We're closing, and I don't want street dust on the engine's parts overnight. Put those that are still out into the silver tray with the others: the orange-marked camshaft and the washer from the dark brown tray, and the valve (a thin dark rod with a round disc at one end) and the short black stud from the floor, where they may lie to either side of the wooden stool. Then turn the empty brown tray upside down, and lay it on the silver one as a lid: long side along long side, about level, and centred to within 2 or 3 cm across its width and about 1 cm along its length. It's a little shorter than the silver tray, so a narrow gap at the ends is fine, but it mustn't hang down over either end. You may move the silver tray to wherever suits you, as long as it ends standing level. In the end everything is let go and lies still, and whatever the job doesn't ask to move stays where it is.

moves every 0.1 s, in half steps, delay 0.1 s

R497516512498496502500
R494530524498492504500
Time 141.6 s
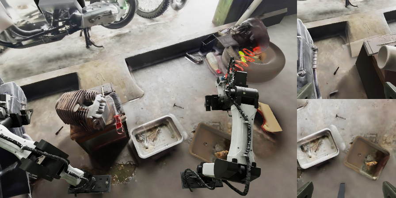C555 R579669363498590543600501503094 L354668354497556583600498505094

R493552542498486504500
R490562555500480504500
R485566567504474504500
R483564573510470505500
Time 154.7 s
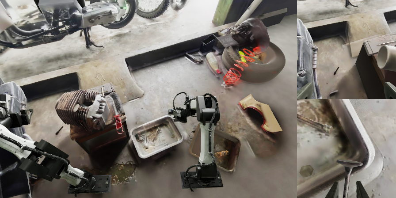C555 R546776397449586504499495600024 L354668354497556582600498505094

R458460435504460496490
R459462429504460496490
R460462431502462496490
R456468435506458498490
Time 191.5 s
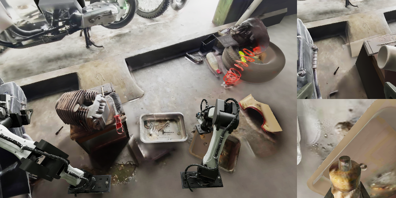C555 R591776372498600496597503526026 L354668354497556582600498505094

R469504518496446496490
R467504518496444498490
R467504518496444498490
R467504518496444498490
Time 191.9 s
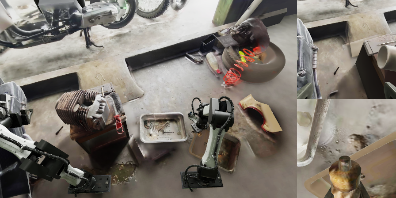C555 R585777376499600496586503551026 L354668354497556582600498505094

R465504518496444498490
R465504518496446498490
R467504518496446498490
R467504518496446498490
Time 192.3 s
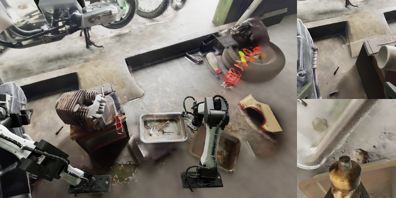C555 R578777381500600496568503573026 L354668354497556582600498505094

R467504518496444498490
R467504518496444498490
R465504518498444498490
R465504518498444498490
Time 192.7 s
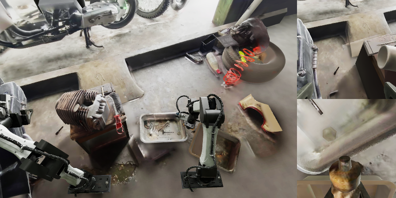C555 R572777385501600496545503589026 L354668354497556582600498505094

R465504518496444496490
R465506518496444496490
R467506518496444496490
R467504516496444498490
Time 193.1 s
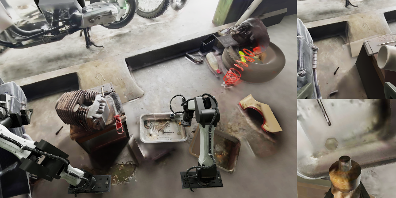C555 R565777390502600497519502598026 L354668354497556582600498505094

R469504516496444498490
R467504516498444498490
R465504518498444498490
R465508516496446496490
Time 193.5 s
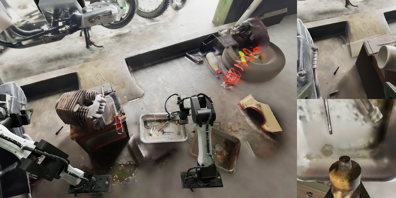C555 R559778394502600499491502600026 L354668354497556582600498505094

R465510518496446496490
R470524522500452496490
R476538526504458498490
R485560519504468498490
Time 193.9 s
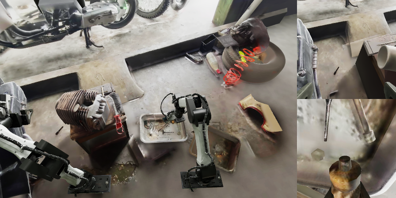C555 R552780398503600500466501594026 L354668354497556582600498505094

R491572515504478498490
R495554516506486498490
R497546520508492499490
R496538526512496499490
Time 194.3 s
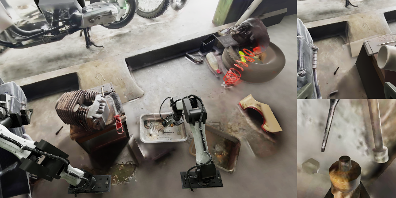C555 R551790396503600497456505589026 L354668354497556582600498505094

R498538528512498501490
R499532522510498499490
R499528518508500499490
R501524518508500499490
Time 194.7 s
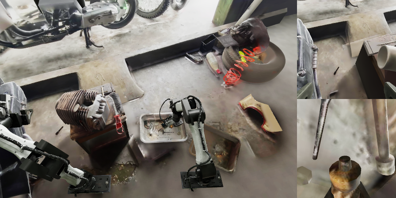C555 R551796397503600498455503589026 L354668354497556582600498505094

R501522522510500499490
R501520518508500499490
R501516516508500499490
R501512516508500499490
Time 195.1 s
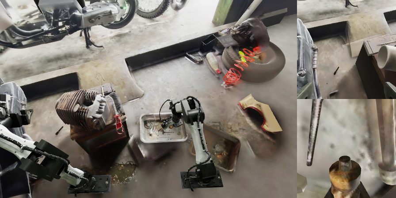C555 R550798398503600498454503589026 L354668354497556582600498505094

R501510514508500499490
R501510514508500499523
R501510514506500498523
R501510514506500498520
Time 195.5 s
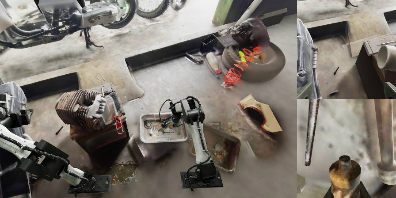C555 R550798398503600499454502589037 L354668354497556582600498505094

R501510510
R504514502
R504516498
R503510492500500500500
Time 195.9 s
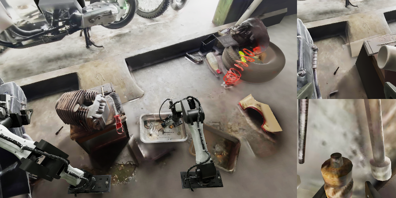C555 R550798400503600501454501589048 L354668354497556582600498505094

R499504488500500502500
R499504488
R501504488
R501502492
R500502494
R500502494
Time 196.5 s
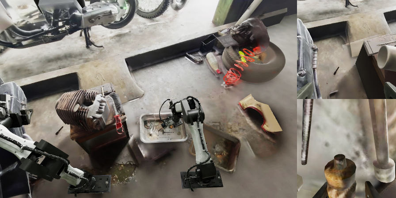C555 R550798399503600500454501589048 L354668354497556582600498505094

R500502494
R500502494
R500500494
R498498498
R498496506
R498496506
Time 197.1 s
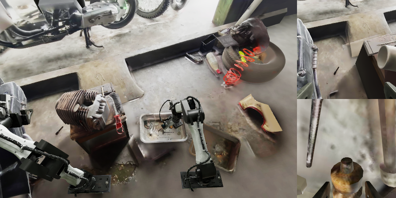C555 R551799398503600499454502589048 L354668354497556582600498505094

R498496506
R498496506
R498482504
R498466500
R498448500
R497434508
R497412514
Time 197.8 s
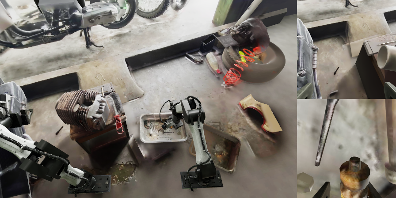C555 R551797396503600499454502589048 L354668354497556582600498505094

R499398508502502502500
R517394491496510502500
R533396482494518502500
R544416467492528501500
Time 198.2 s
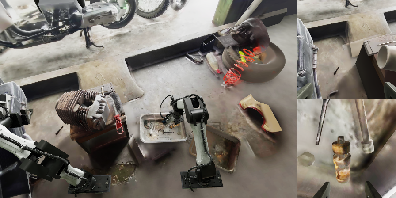C555 R550783400502600504455498589048 L354668354497556582600498505094

R553432457490536501500
R557456458494546502500
R559472464500552504500
R561480464502556504500
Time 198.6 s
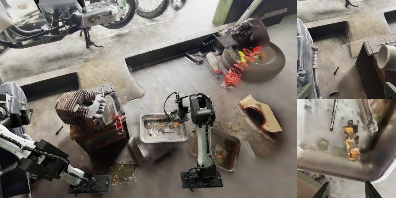C555 R559774394503600500470501596048 L354668354497556582600498505094

R564482470504558504500
R562480478508560505500
R561480480510560505500
R559480480510560505500
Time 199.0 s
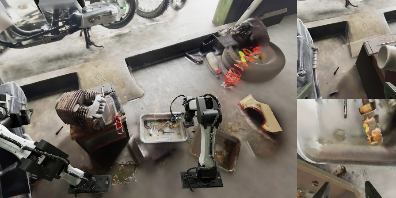C555 R568773387503600497493503600048 L354668354497556582600498505094

R559482480510560503500
R557484480510562503500
R558484478510562503500
R560484476510560503500
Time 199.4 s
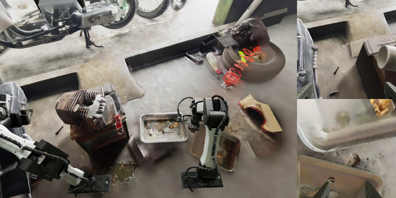C555 R578773380502600497520503598048 L354668354497556582600498505094

R562482476510560503500
R562482476510560503500
R562484476510560501500
R560486476510560501500
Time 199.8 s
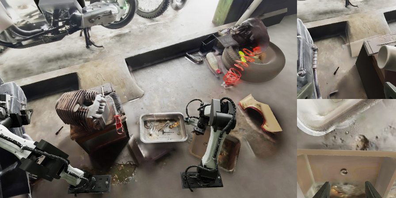C555 R588772373502600497546502589048 L354668354497556582600498505094

R560486474510560501500
R562486474510560501500
R562486474510558499500
R546502477508548501500
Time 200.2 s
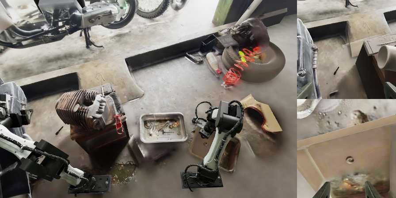C555 R597771367501600496569502573048 L354668354497556582600498505094

R529514480504538500500
R517522483502528502500
R513526485500524502500
R509526485500520502500
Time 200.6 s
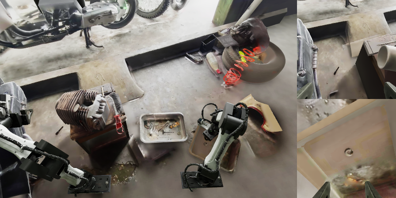C555 R602772363501600498579501561048 L354668354497556582600498505094

R505530484498516504500
R505530486500514502500
R507532490500514502500
R509530491500514502500
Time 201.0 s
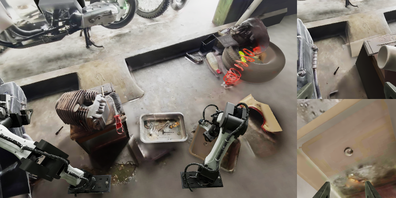C555 R603774362501600497582501557048 L354668354497556582600498505094

R506528496502512502500
R506524504504510500500
R505520508504508500500
R504518506502508500500
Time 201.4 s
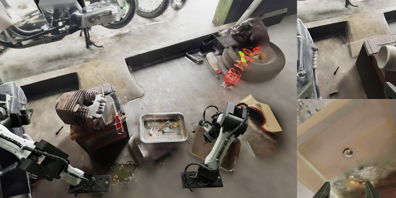C555 R604777362501600498583501556048 L354668354497556582600498505094

R504514504502508500500
R504512504502508500500
R504510504502508500500
R504510504502506500500
R504510504502506500500
R504510504502506500500
R504510504502506500500
R504510504502506500500
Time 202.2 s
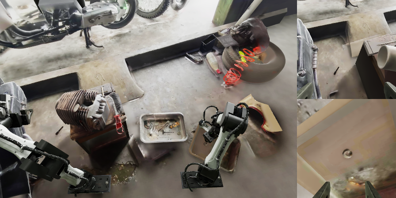C555 R604778362501600498583501555048 L354668354497556582600498505094

R504508502502506500500
R504506504
R504502504
hold
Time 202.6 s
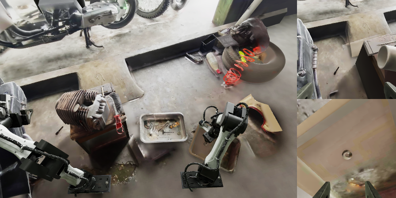C555 R604779362501600498584500554048 L354668354497556582600498505094

hold
hold
R500516500
R498530500
R501554514504500500500
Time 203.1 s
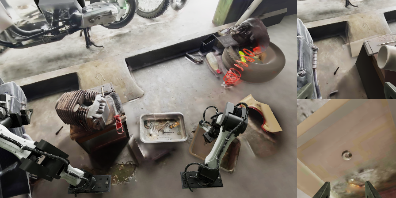C555 R604780362501600498584500554048 L354668354497556582600498505094

R504562528508500499500
R508552537510500497500
R502542526510498497500
R499536516506498498500
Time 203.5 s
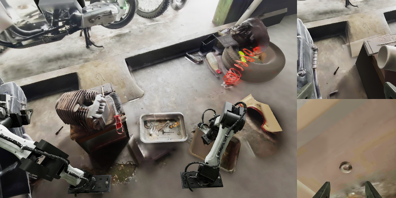C555 R605790364502600499585499553048 L354668354497556582600498505094

R494534504
R494524504
R494518502
R496516502502500500500
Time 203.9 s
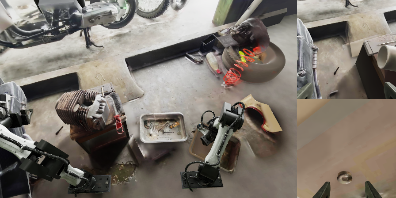C555 R604795363502600499585499553048 L354668354497556582600498505094

R494518498
R494520494
R496512496500500502500
R496510496
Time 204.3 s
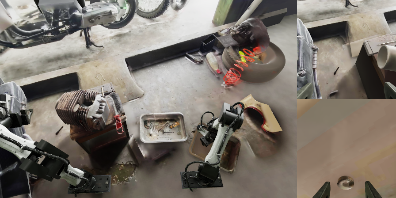C555 R604798363502600499585499553048 L354668354497556582600498505094

R495510492498500502500
R495512492
R495510492
R496504496
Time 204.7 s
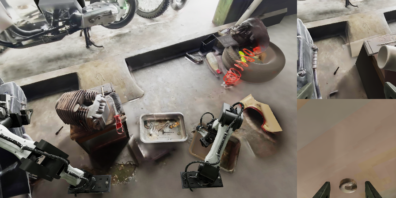C555 R604799362501600498585500553048 L354668354497556582600498505094

hold
hold
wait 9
R498502498500500502460
R498502498500500502460
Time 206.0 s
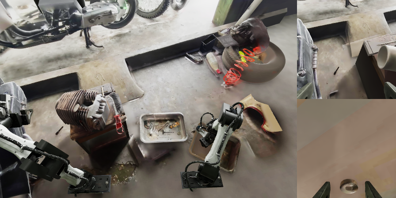C555 R603799361501600498585500553038 L354668354497556582600498505094

R500502498500498500472
R500502498500498500478
R500502498500500500478
R500502496500500500478
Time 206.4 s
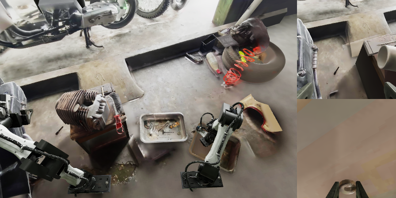C555 R603799361501600498585501553023 L354668354497556582600498505094

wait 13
R493486485496500502490
R488472473492500503490
R488454473492500503490
R489436477492498503490
R492408495
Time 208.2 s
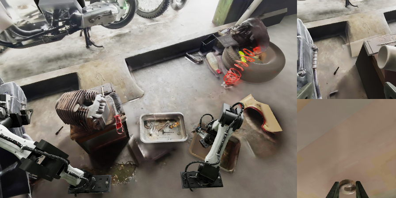C555 R602798358499600496585503553023 L354668354497556582600498505094

R493386508500496500490
R475382510498492504490
R457388507495488508490
R441412518495482508490
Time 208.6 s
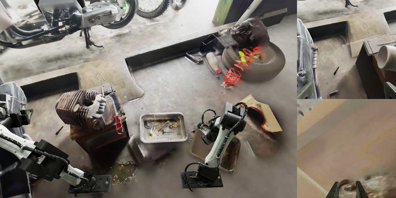C555 R601782362501600500584500555023 L354668354497556582600498505094

R432428528495480508490
R435438540500480506490
R429456541498478506490
R425468541498476506490
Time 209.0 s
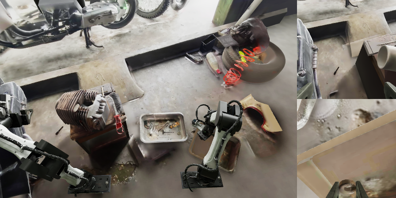C555 R592777366498600498577503563023 L354668354497556582600498505094

R416480532493476508490
R435486516493482508490
R435490514492482505490
R429494513492480505490
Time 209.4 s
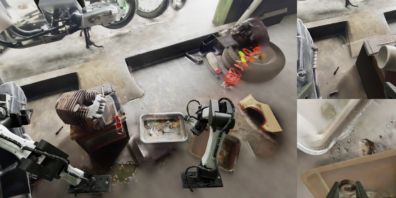C555 R581775373496600500568503573023 L354668354497556582600498505094

R418494523492478505490
R431492517494480506490
R433490516494480506490
R433490516492480505490
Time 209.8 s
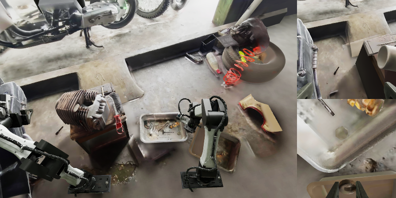C555 R569775378495600500558503581023 L354668354497556582600498505094

R422490523494474504490
R433490516494478504490
R431490511494476504490
R431492511492476503490
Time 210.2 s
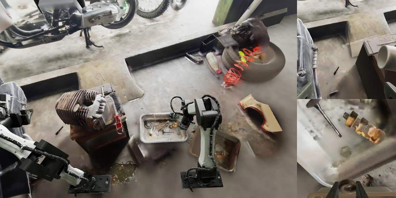C555 R559775383493600500549503587023 L354668354497556582600498505094

R420492521494474504490
R433490514494476504490
R431490511494474504490
R431492509492474503490
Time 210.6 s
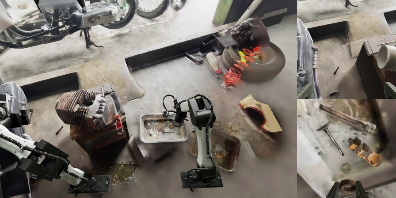C555 R548775388491600501539503592023 L354668354497556582600498505094

R421494517494470504490
R433492510494474504490
R431494507494472504490
R431498507494472502490
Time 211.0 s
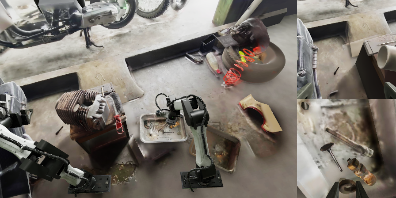C555 R537775392489599501528502596023 L354668354497556582600498505094

R421502515496470502490
R438500504494474502490
R440512500494476502490
R444526500494476502490
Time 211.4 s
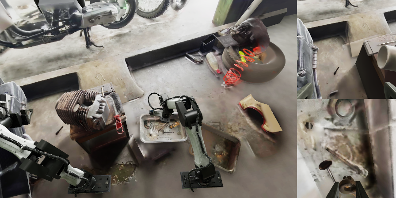C555 R526777396488599501517501599023 L354668354497556582600498505094

R450530503494478500490
R454542505498480502490
R455548507500482502490
R465542512502486504490
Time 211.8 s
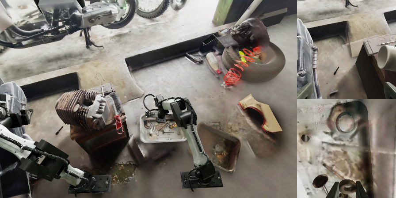C555 R519784398487599500509502600023 L354668354497556582600498505094

R473544512504490504490
R479536511504494504490
R479532515506494504490
R481518515506494504490
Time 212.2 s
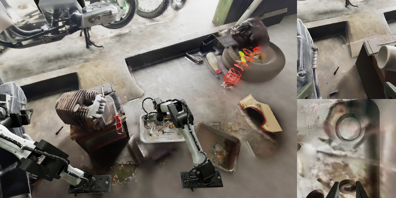C555 R518793398487599498507503600023 L354668354497556582600498505094

R481514513506494504490
R479510513506494504490
R479510513504494504490
R481508511504496502490
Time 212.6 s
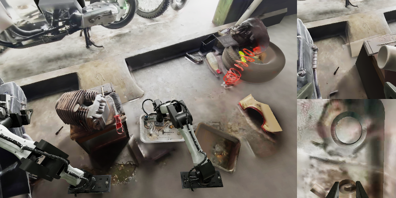C555 R517798398487599499507502600023 L354668354497556582600498505094

R481504509504496502490
R481498509504496502490
R484498507
R484498505502496502516
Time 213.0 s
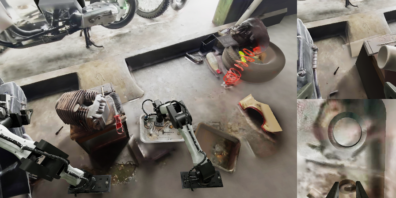C555 R517799399487599499507502600023 L354668354497556582600498505094

R486498505502496502516
R486498505502496502514
R486496505
R486496505
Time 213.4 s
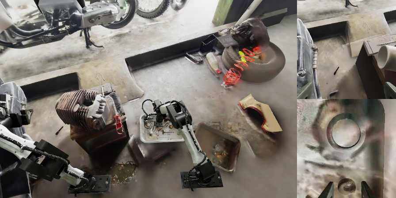C555 R517799399486599500507501600037 L354668354497556582600498505094

R486496505
R492496505
R499496508502498500500
R505496510
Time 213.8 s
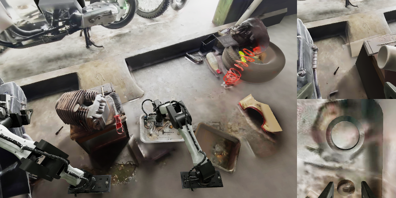C555 R516799400486599500507501600037 L354668354497556582600498505094

R507496513502500498500
R503496510
R501496510
R501496508
R503496508
R504496506
R504496506
R504496506
R504496506
R504496506
R502496506
R502496506
R504496506
R504496506
R504496506
R506478500498498498500 L500502504494502502500
R508458495 L501504510490502503500
R508440495 L501502512481504509500
R508424495 L501502514475506512500
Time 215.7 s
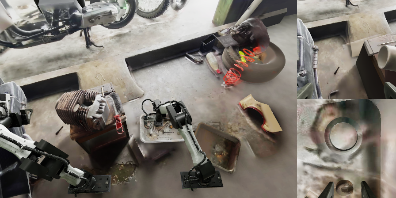C555 R516799399486599500507501600037 L354667354497557582600499505094

R506394502 L499502516469510518500
R503372508500498498500 L497504516462512524500
R504388506 L497512508469510518500
R522394497500502494500 L493516510468512522500
